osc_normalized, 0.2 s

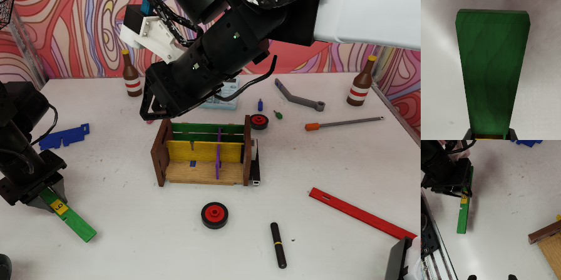R 202 58 254, 20 69 -70, 84 -49 -25, 21. L 180 277 54, -2 -12 -99, 80 -59 6, 23. Camera -127 -34 495, 74 2 -68, 0 -100 -3

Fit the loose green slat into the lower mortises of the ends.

[0.000, 0.000, 0.000, 0.000, 0.000, 0.000, 0.53, 0.004, -0.044, 0.023, 0.064, -0.078, -0.195, 1.00]
